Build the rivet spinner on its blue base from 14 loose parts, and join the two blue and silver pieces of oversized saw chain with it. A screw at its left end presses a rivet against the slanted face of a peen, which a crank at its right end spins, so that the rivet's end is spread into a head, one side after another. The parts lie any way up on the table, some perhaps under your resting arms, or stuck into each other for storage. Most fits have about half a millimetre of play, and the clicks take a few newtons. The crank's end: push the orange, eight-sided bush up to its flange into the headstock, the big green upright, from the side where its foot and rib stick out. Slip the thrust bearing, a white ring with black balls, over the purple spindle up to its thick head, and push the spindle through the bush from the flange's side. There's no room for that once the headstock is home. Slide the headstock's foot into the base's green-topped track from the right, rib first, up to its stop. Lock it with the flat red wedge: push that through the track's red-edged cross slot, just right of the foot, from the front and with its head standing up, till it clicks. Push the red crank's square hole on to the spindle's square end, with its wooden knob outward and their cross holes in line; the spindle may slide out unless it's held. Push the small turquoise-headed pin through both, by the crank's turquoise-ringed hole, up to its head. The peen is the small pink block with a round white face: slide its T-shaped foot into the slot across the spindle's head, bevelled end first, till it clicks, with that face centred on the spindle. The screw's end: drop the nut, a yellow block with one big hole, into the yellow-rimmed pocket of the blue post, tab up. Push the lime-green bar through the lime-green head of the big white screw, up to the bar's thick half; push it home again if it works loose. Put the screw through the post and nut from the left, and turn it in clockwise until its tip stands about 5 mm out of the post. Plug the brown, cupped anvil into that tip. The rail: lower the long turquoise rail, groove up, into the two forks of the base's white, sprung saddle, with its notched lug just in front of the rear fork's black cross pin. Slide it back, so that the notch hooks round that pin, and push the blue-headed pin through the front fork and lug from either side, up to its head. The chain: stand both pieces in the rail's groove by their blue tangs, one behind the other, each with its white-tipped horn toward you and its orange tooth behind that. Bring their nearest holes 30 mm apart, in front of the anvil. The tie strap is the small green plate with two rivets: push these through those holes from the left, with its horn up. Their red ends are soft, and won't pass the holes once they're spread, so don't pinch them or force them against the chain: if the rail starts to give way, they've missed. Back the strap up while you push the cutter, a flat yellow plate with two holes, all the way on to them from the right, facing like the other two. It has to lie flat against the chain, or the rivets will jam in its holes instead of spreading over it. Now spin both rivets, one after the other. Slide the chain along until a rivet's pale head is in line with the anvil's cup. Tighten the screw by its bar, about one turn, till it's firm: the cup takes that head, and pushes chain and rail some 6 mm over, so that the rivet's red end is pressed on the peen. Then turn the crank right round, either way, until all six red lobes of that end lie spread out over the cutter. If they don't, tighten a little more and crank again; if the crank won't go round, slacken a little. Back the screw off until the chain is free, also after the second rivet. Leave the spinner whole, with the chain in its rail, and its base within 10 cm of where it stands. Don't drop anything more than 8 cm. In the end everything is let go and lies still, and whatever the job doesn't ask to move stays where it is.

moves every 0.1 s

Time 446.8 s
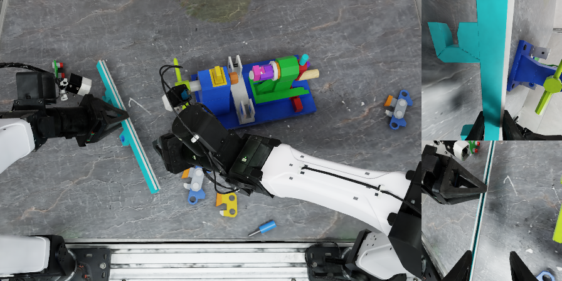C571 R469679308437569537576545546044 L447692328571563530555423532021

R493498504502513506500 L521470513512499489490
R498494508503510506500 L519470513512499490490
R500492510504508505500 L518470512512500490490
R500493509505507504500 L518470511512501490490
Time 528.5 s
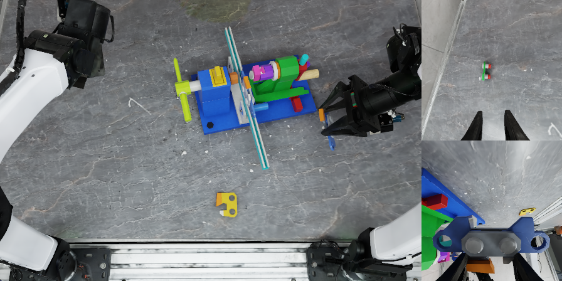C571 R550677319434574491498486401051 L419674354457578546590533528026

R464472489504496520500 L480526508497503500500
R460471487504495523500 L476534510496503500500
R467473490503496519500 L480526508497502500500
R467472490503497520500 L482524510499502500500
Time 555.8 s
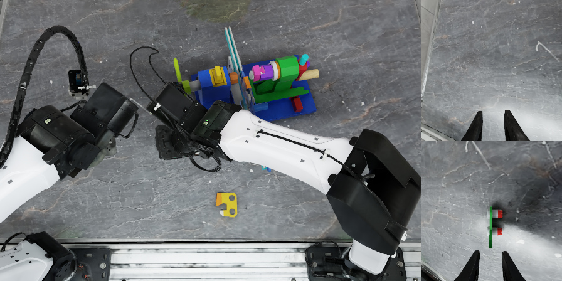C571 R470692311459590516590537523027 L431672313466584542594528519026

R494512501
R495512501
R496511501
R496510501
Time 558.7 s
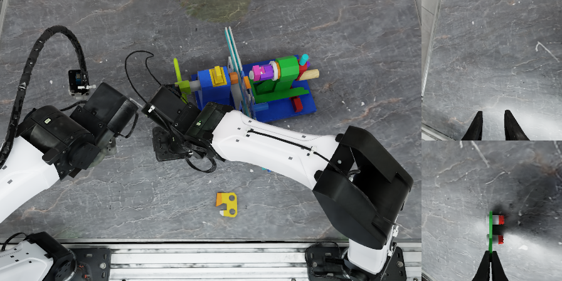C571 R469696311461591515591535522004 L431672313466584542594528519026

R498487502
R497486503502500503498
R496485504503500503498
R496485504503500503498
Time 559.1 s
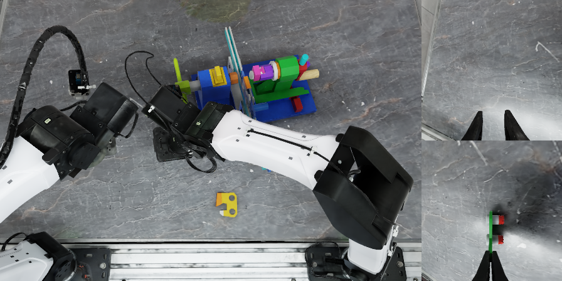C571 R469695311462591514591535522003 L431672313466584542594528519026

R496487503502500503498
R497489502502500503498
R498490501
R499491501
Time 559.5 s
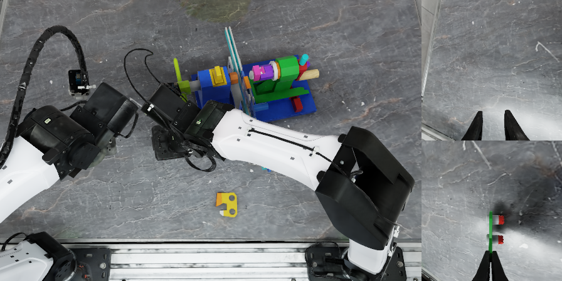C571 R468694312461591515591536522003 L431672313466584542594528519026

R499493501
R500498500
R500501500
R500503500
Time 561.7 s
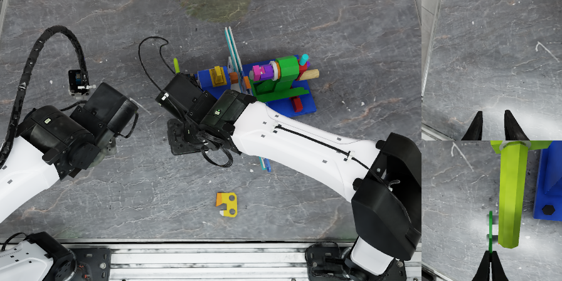C571 R480686312469593517594527521004 L431672313466584542594528519026

R539483503503500487498
R538482504504500487498
R540478505504500487498
R545474506505500486498
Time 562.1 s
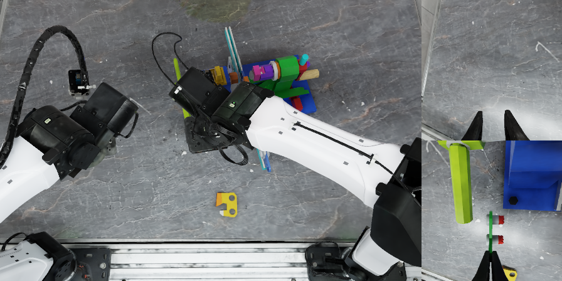C571 R491682312480596518596516521004 L431672313466584542594528519026

R535476506505500489498
R533478505504499490498
R531481505504499490498
R532483504503499490498
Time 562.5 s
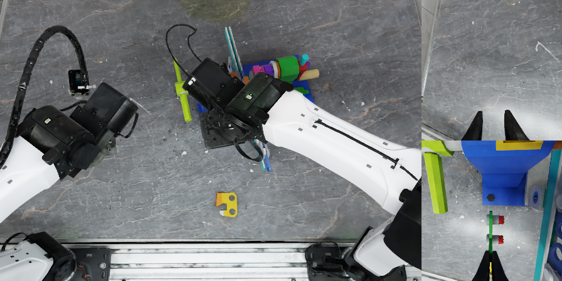C571 R499678313488597520597508521004 L431672313466584542594528519026

R530482505503500491498
R525483504503500492498
R518486504503499494498
R516488504503499495498
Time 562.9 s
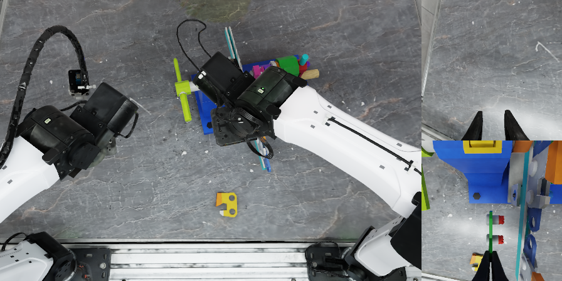C571 R505676314493598521598503520004 L431672313466584542594528519026

R515489504503499496498
R516490504503499497498
R517491504503499497498
R518493503502499497498
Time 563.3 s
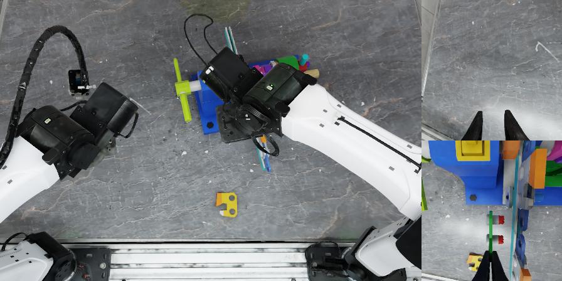C571 R507674315492597522598503520004 L431672313466584542594528519026

R517496502501499496498
R513498501501499496498
R510499500501499496498
R509499499501499497498
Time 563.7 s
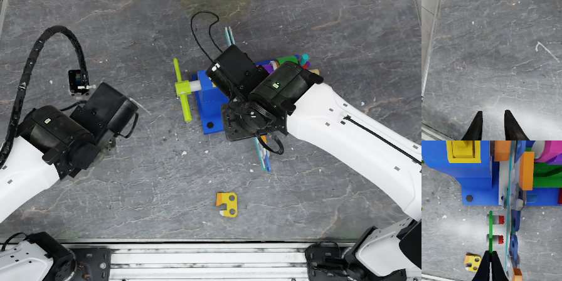C571 R509674316493597522598503521004 L431672313466584542594528519026

R509498499501499497498
R508497500501499497498
R507496500
R507497500
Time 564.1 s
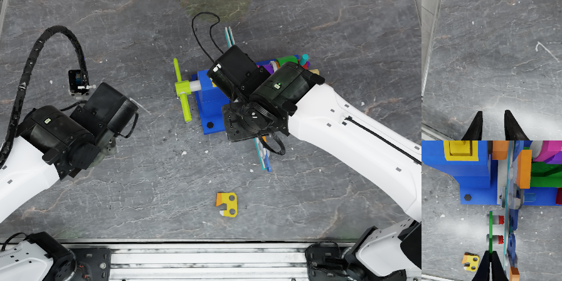C571 R510674316493597523598502521004 L431672313466584542594528519026

R506497500
R504499500
hold
hold
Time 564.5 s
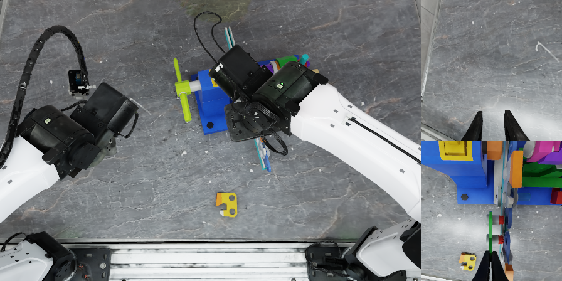C571 R511673316495597523598500522004 L431672313466584542594528519026

hold
hold
hold
R499500500
R499499500502500501498
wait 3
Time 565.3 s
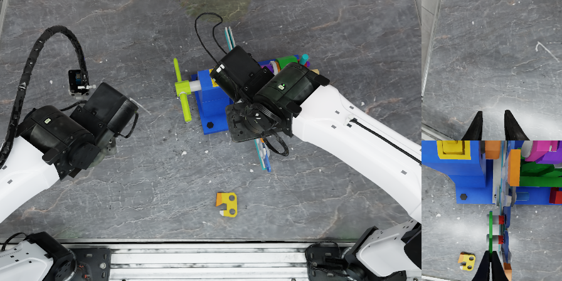C571 R512673316495597524598500521004 L431672313466584542594528519026

hold
hold
hold
hold
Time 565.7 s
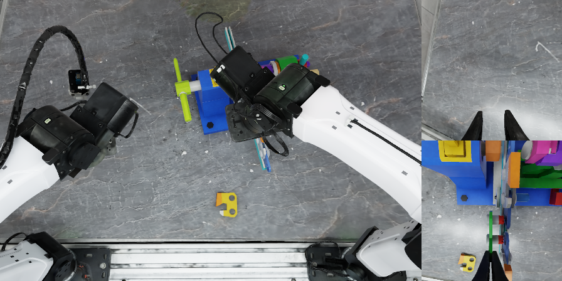C571 R511673316495597525598500521004 L431672313466584542594528519026

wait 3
R502500500
R505500501500501500498
R504500501
R502500501
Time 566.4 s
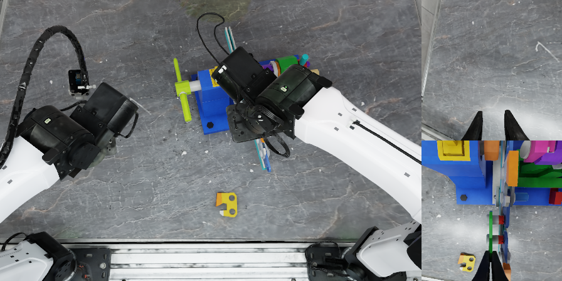C571 R512673316494597525598500521004 L431672313466584542594528519026

hold
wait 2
R503500501
R505500502
R504500501
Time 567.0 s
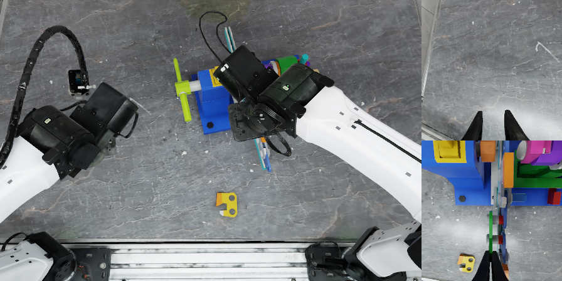C571 R513673316495597525598500520004 L431672313466584542594528519026

R502500500
hold
hold
hold
R503500500499499499507
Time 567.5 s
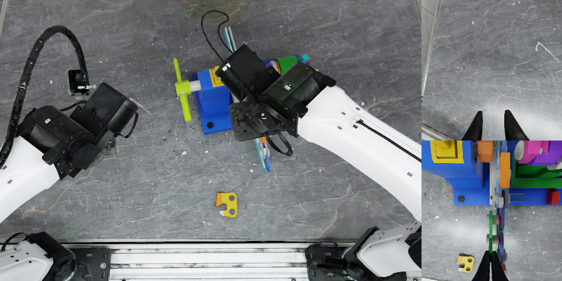C571 R513673316495597525598500520004 L431672313466584542594528519026

R506500501
R506500501
R507500500
R508500500
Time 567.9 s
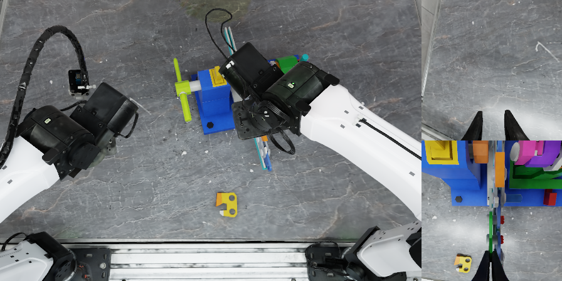C571 R515673317495597525598500521004 L431672313466584542594528519026

R507500500
R505500499
R502501498
R502501498
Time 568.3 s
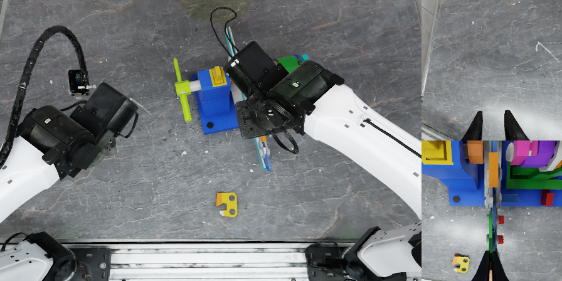C571 R516673317495597525598500521004 L431672313466584542594528519026

R502501498
R501500498
R501501498
R501501498
R501500498
R501500498
R501500498
R501500499
R501500499500500500523 L489490503500502496500
R500500500500500500523 L479480506499505493500
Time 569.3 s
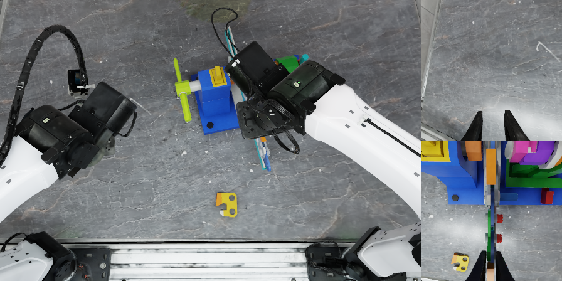C571 R516673317495597524598499521019 L429671313467585541594528519026

R500500500500500500514 L480478506499505492500
R498500501 L493483504500507493500
R498500501 L505495500498508496500
R499486497 L507503498497507497500
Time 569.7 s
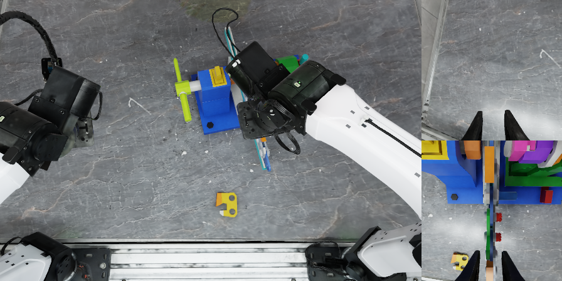C571 R517673316496597524598499521026 L425666315471586543596523518026

R499471492 L506502498498505498500
R499471493 L505502499499504498500
R496474490500495499540 L504502499499503498500
R494484483497489496540 L503501499
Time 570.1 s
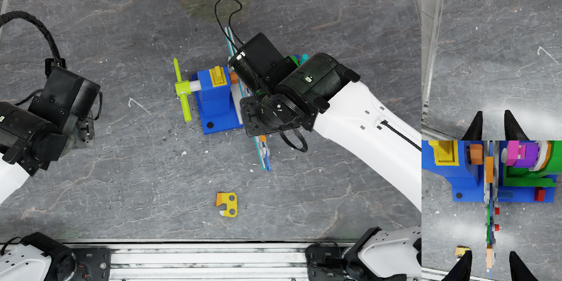C571 R517665315495597524597499522054 L425666314473587542596523515026

R491495478494483492530 L503501500
R489501478492479490509
R487507478491477488500
R486512478490476488500
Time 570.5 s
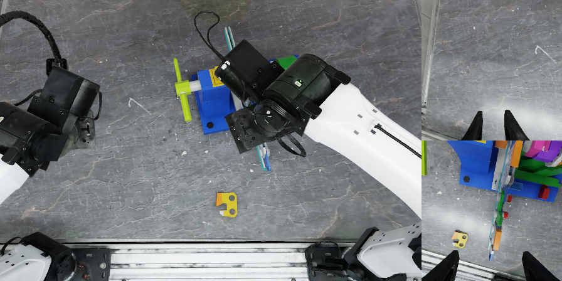C571 R514664309499598519591493541073 L426666314475587542597521514026

R486513477489475488500
R487512477489475488500
R486511478490475488500
R486511477490475488500
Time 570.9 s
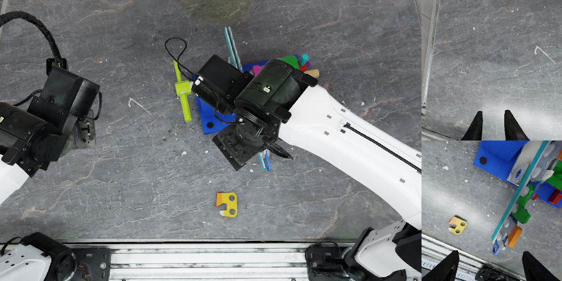C571 R510666303505599511578489562073 L426666315475587543597521514026

R487512477489475488500
R488512477489475488500
R489513478489475487500
R490514478489475487500
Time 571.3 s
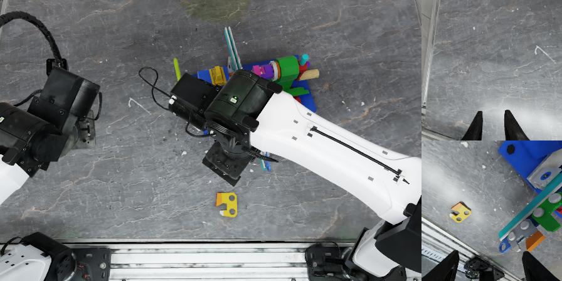C571 R506669297514599505559488580073 L426666314475587543597521514026

R490515478489475487500
R492516479489475487500
R490524476489475487500
R488531473489475487500
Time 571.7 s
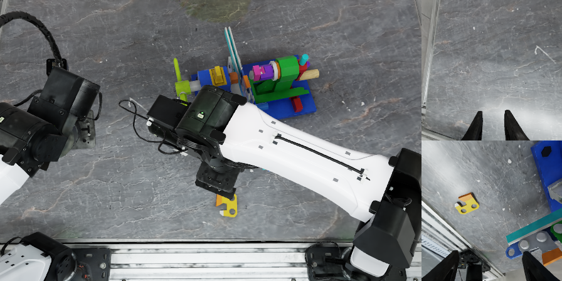C571 R503673292523597502537490592073 L426666314475587543597521514026

R491526479491482489500
R493531481492484489500
R494534484493485490500
R494538483493485490500
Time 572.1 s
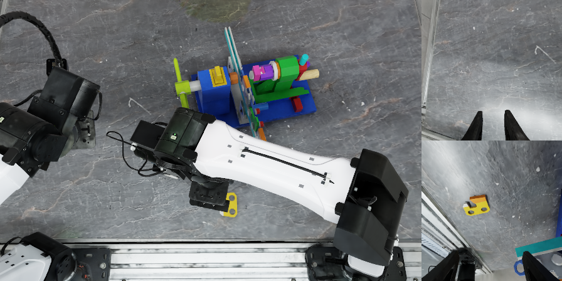C571 R500681287530595500521494598073 L426666314475587543597521514026

R496531486494488492500
R497527489495490493500
R497524491496492494500
R498524490495492493500
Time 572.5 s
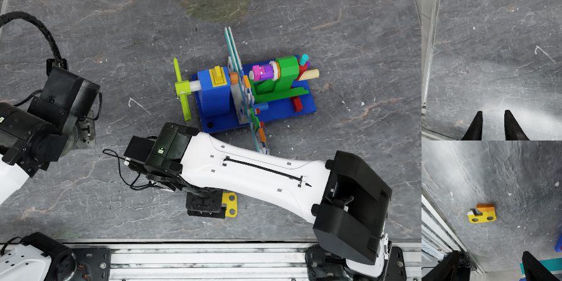C571 R498687284533594500511496599073 L426666314475587543597521514026

R499525489495492493500
R501523490496493493500
R501520491496494493500
R501519491496494494500
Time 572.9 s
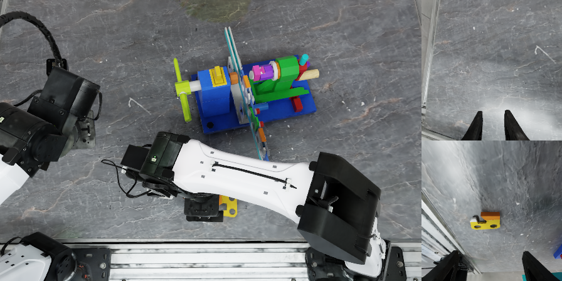C571 R497691283535594500506498600073 L426666314475587543597521514026

R502519491496494493500
R502518491497494494500
R503516492497495494500
R504514493497496494500
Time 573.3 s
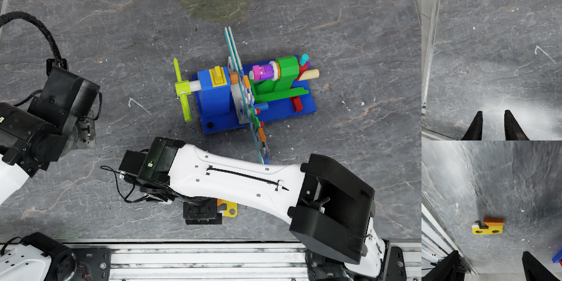C571 R496693282536593500502499600073 L426666314475587543597521514026

R504512494497497494500
R505511494498498494500
R505510494498498494500
R505510494498499494500
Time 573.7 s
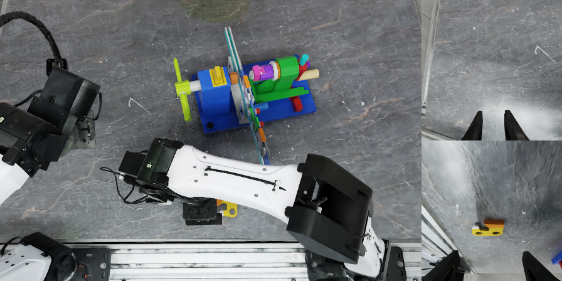C571 R496694282537593500501500600073 L426666314475587543597521514026

R505509495498499495500
R504505497499499496500
R504500498
R503499499
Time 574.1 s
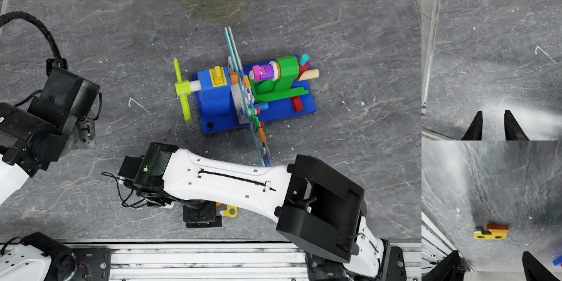C571 R497696281539592499500501600073 L426666315475587543597521514026

R502499499
R502499500
hold
hold
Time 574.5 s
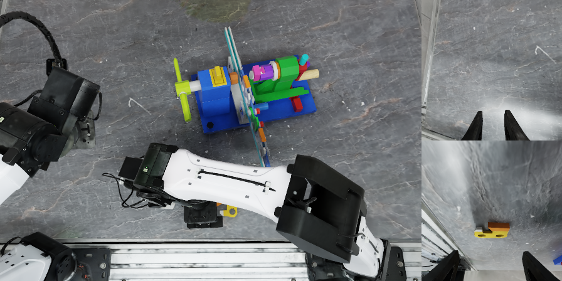C571 R497696281540591499500501600073 L426666315475587543597521514026

hold
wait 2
R503508501
R505514501
R506518502
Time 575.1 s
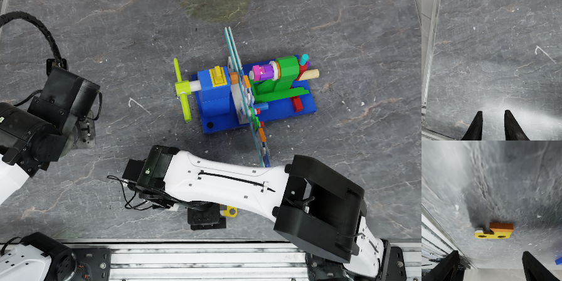C571 R500698280543590499499502600073 L426666315475587543597521514026

R501514504
R498513505501501504500
R497511506501501504500
R497511505501501504500
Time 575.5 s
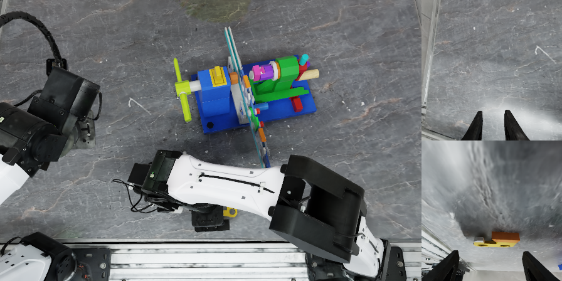C571 R501702280543590499499502600073 L426666315475587543597521514026

R497511505501501504500
R498510505501501503500
R498509505501501503500
R498508505501501503500
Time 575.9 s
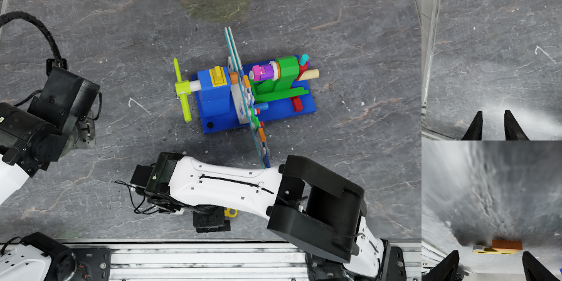C571 R502704279543590499498502600073 L426666315475587543597521514026

R498507505501501503495
R498505505501501503495
R497503505501502503491
R497502505501502503491
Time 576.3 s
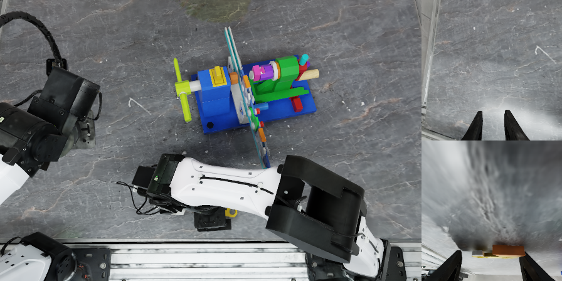C571 R502705279542591499498502600064 L426666315475587543597521514026

R497502505501502503492
R497501505501502503500
R497501504
R497500503
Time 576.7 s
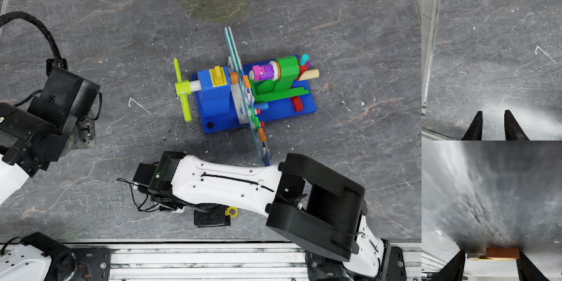C571 R502706280541591499499501600059 L426666315475587543597521514026

R498499501
R498499501
R498499501500500501495
R498499501500500501495
R498499500500500501492
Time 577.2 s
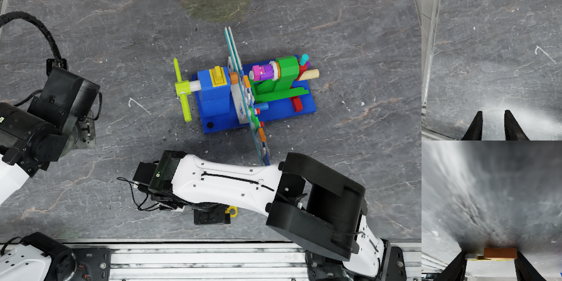C571 R502706281541591500499501600053 L426666315475587543597521514026

R498499499500500501495
R499499499
R499499499
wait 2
R499499499500500500495
R499499500500500500495
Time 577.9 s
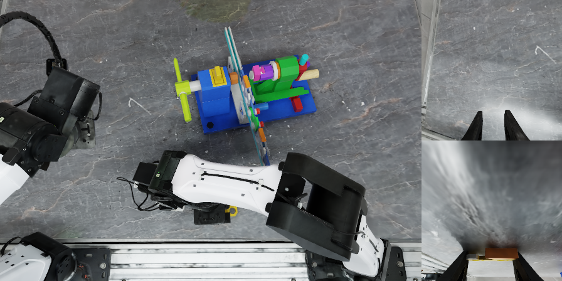C571 R502706281541591500499501600051 L426666315475587543597521514026

R499499500500500500495
R499499500500500500506
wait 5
R500484500 L511500501502506497500
R500469499 L523500502503512495500
R502466498 L525499502504513495500
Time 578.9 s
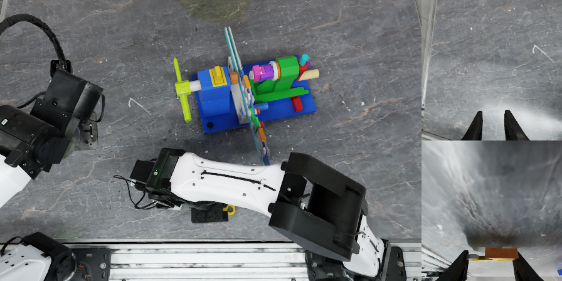C571 R500702282539592500499500600051 L428667314477587544597521510026

R505463495498493503500 L534496504505518492500
R508464491497486505500 L539496506506521490500
R509464488496480507500 L545496506507525489500
R509466485495477507500 L549495507508527489500
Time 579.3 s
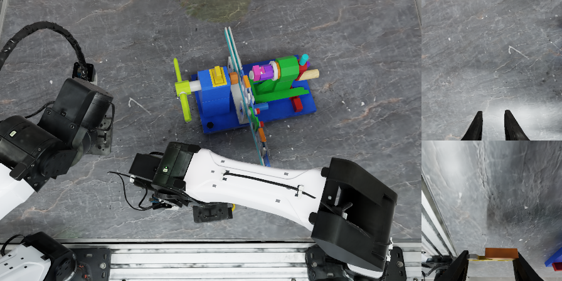C571 R499691281530595504489499599051 L438667315491586550599514493026

R508469484494474507500 L551494507508527488500
R507472484494474507500 L552493508508528488500
R507473484494473507500 L552493508508528487500
R507472483494473507500 L553493508509529487500
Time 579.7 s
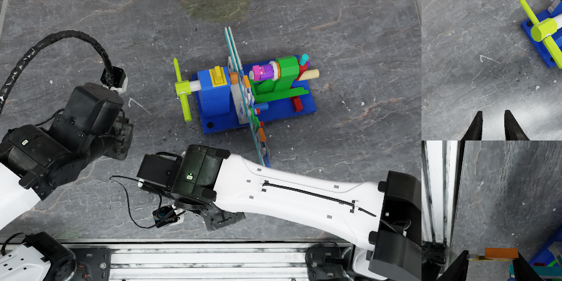C571 R500680278518598507466500594051 L451668316511583554595507470026

R506472483494473508500 L554493507509529487500
R506472483494472508500 L556494507510529487500
R506473483494472508500 L557496507510530486500
R505473483494472509500 L557497507510530486500
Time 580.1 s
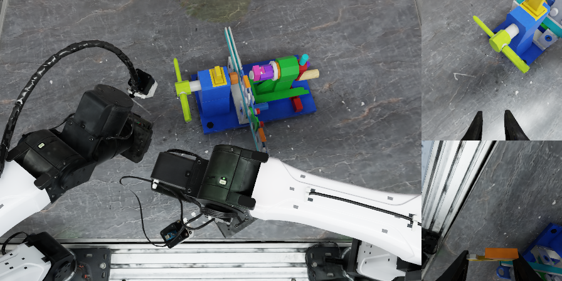C571 R501670275505600506445498583051 L463670317531579553586501448026

R504475485495472509500 L557497507510530486500
R502475488495472510500 L559496506511530486500
R502478493495473511500 L559496505511531485500
R502479497494473512500 L559496504512531485500
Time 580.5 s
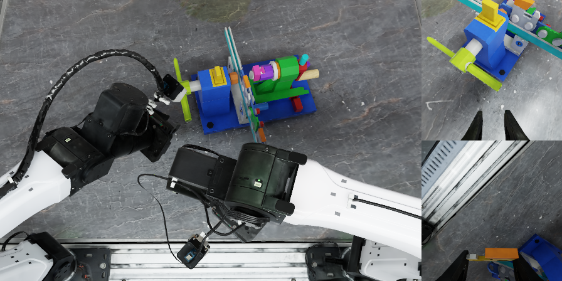C571 R502663273494600502426494567051 L477675319549574546571497429026

R505482504493482513500 L558495504512531484500
R506483507491490515500 L558495502512531484500
R509488513488499516500 L558494501513532483500
R510494517486504517500 L557493500513532483500
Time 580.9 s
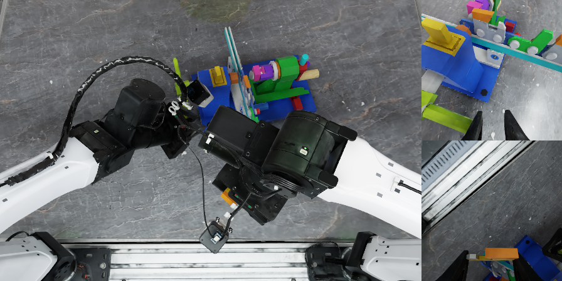C571 R506658278480598494424488565051 L490681320566567535551495414026

R511502522485507517500 L557491500513532483500
R509506524485507517500 L558488500513532482500
R507507527486507518500 L546479501513525483500
R506506529486507519500 L532473501512518486500
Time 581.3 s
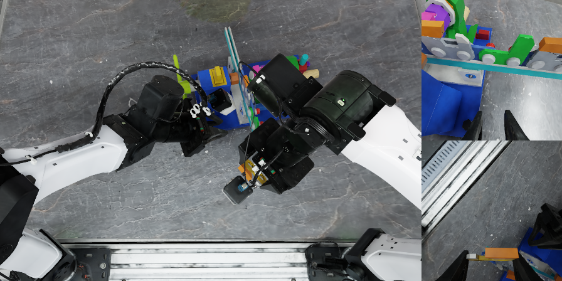C571 R513659289465592486437488577051 L501686319577560521530494405026

R506506530486507520500 L520471501510511488500
R506508531485508520500 L516473502508508490500
R501508519488504515500 L513477501507507492500
R501508520488504516500 L512479500506507493500
